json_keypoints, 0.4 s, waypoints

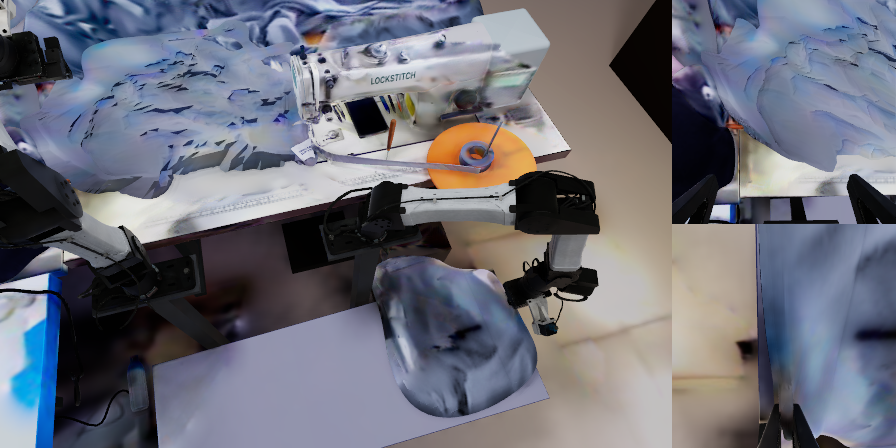R -173 -599 83, -1 6 -100, -4 100 6, 9. L 277 286 643, 49 -1 -87, -1 -100 0, 95. Camera -378 -63 1145, 45 -12 -88, -25 -97 0
{"right": {"points": [-171.8, -606.0, 202.7, -172.6, -613.5, 82.0, -173.7, -584.4, 83.7]}, "left": {"points": [217.6, 286.5, 747.6, 276.2, 228.5, 643.3, 277.3, 343.1, 643.1]}}

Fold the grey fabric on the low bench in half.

{"right": {"points": [-167.9, -555.1, 316.7, -172.7, -569.0, 197.1, -173.5, -549.0, 196.5]}, "left": {"points": [217.6, 286.5, 747.6, 276.1, 228.5, 643.3, 277.2, 343.1, 643.1]}}
